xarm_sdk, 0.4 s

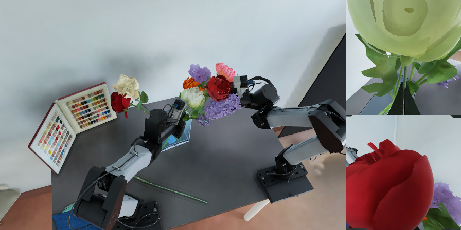R 263 -67 309, 30 92 25, 94 -33 10, 4. L 272 32 203, 56 -77 -31, -82 -57 -6, 3. Camera -248 223 1001, 55 -16 -82, -28 -96 0
right.set_servo_cartesian([262.7, -67.2, 308.7, 21.4, -74.4, -130.0])
right.set_gripper_position(41)
left.set_servo_cartesian([271.8, 31.9, 203.0, -169.2, -71.9, -65.3])
left.set_gripper_position(28)

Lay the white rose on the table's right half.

right.set_servo_cartesian([262.5, -65.9, 305.8, 22.0, -74.7, -130.0])
right.set_gripper_position(0)
left.set_servo_cartesian([274.2, 30.6, 209.2, -166.9, -72.8, -67.3])
left.set_gripper_position(5)
